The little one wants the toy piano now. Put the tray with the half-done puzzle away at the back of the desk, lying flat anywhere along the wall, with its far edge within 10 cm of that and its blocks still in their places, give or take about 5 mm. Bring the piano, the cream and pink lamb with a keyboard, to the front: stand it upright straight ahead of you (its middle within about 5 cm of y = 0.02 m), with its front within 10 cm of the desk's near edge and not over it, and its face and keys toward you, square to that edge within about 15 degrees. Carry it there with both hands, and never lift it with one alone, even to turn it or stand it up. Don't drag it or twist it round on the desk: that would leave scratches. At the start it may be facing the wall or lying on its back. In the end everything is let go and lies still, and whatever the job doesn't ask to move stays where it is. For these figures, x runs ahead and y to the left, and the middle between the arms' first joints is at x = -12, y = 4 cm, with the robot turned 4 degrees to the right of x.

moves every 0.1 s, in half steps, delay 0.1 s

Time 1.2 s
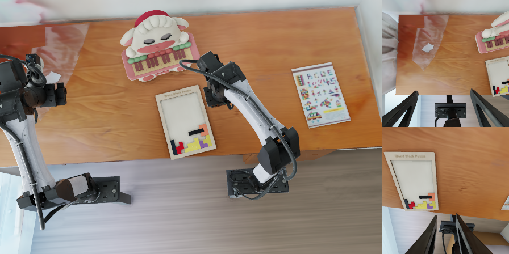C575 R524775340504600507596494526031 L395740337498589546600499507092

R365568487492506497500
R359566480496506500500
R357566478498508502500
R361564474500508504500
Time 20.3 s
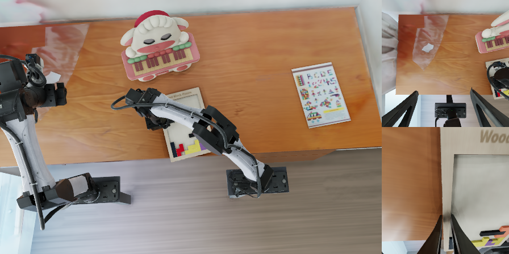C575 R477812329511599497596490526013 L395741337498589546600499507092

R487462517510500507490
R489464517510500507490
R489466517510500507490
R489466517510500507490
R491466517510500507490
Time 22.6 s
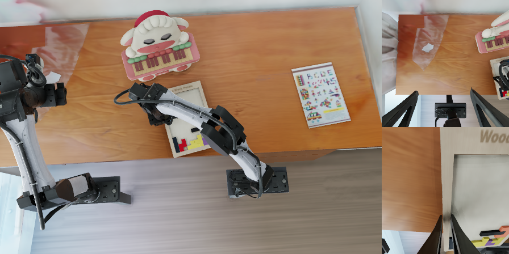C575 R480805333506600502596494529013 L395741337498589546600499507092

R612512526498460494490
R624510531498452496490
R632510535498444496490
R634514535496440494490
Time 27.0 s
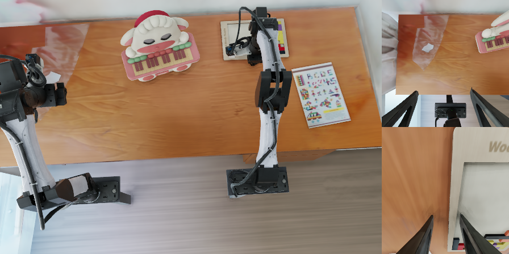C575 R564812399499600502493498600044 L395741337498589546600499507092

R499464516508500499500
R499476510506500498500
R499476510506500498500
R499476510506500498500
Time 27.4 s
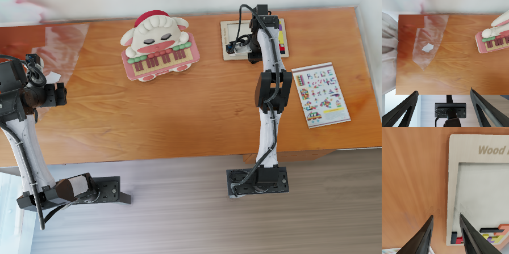C575 R564810400499600503493497600044 L395741337498589546600499507092

R499478510506500498500
R499480508
R500486504
R500488504
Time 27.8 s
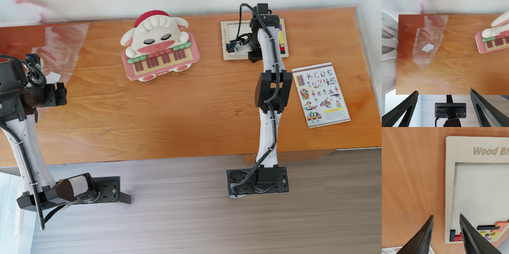C575 R564809401499600504493496600044 L395741337498589546600499507092

R502490502
R502492502
R502494500
R502494500
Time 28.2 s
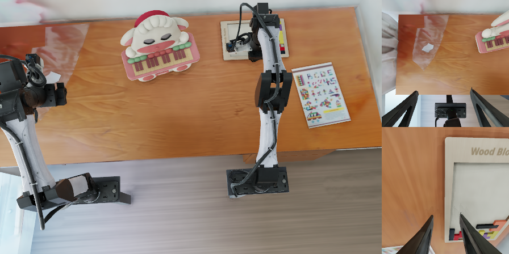C575 R564808401499600505493495600044 L395741337498589546600499507092

R502494500
R502494500
R502494500
R502494500
R502494500
R500494500
R500494500
R500494500
R500488502504500502536 L508510507498500494489
R498482502508500503536 L513518511499502490489
R491474507518498505516 L529540522496504476494
R485468511526498508500 L540556531495504462500
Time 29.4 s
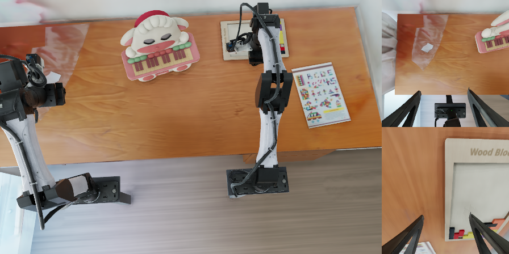C575 R564807402499600507493493600080 L396742338499589546600497506081

R470470506535496512500 L555574540492508443500
R454476503541494517500 L565580545493510429500
R437484488547494521500 L571584547491510421500
R419490476549492521500 L577582545492512415500
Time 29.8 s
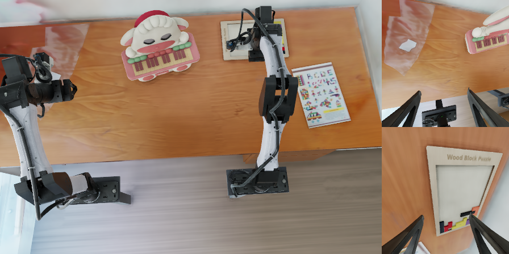C575 R563801406496594534493466594080 L402754344523588541596473504081

R405494459549492521500 L583578548492512413500
R399498453551494522500 L585574548492512413500
R399500447551496520500 L587568548492512415500
R404504445549498517500 L587564546492512417500
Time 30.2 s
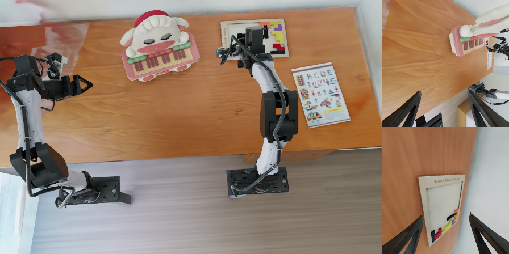C575 R549795404487573567493432573080 L412771353557574534579439502081

R409508448549500513500 L587560546492512419500
R415510452549504509500 L591556544491512421500
R423516459546506505500 L589548540489512425500
R428522467542506501500 L586540536487512429500
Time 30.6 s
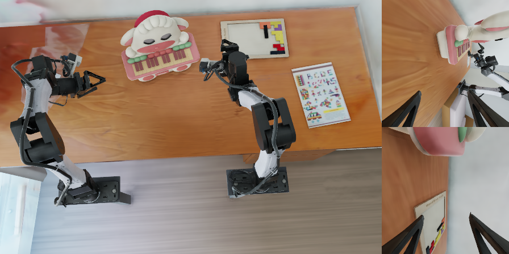C575 R531789399478539589497408540080 L423785362581551529553415501081

R443544480530508498500 L574526531488510437500
R455566485521508493500 L562514526490508443500
R471562490513508491500 L547496519491506453500
R480554493507506490500 L537490511489506461500
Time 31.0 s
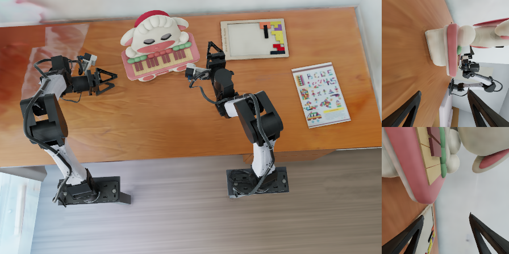C575 R519787397477513596501401514080 L433793369593529523529404502081

R492546493501504492500 L524488504490504473500
R496538496496504494500 L516488501493504481500
R498536496494502496500 L510488501497504488500
R496534494494502496500 L510490501499504490500
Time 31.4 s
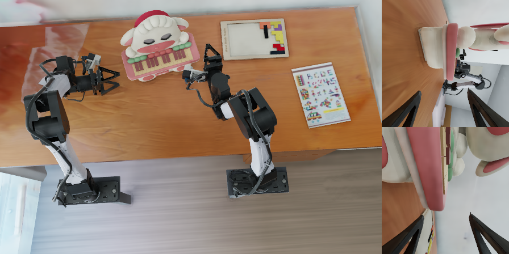C575 R518789397479510597499400510080 L436793369596520522519402506081

R494534494494500496500 L510490503503502492500
R494534494494500496500 L508488505505502492500
R494528496 L508490501501502492500
R498516496 L504494496498502494500
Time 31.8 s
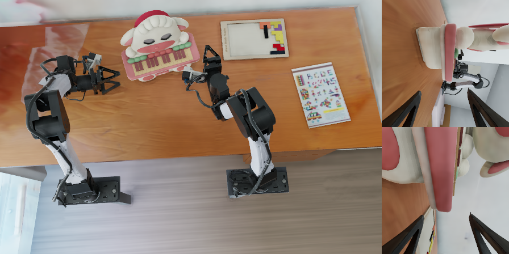C575 R518792396480512597497401512080 L436792370596518521517402505081

R500506498
hold
L500500504
hold
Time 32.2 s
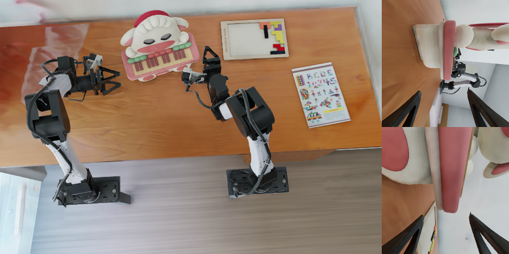C575 R518793396480512597497401512080 L437792369597515520514401507081

hold
hold
hold
hold
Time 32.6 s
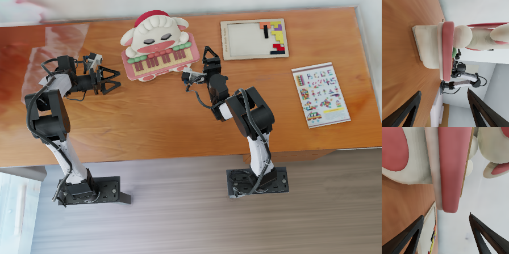C575 R518793396480512597497401512080 L437792370597515520515401506081

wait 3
L502502502
R498500500 L504500502
R496500500 L512502505
R494500500 L516502507
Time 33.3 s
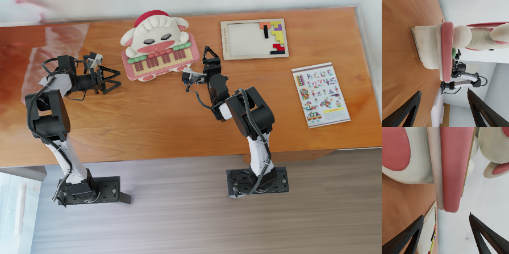C575 R518793396480513597497401512080 L437791370597515521515401503081

R482496499502500502500 L524504506490500499500
R472492498504500502500 L530506504486498499500
R466490500 L530506506486498499500
R466486506506502502500 L528508504478496498500
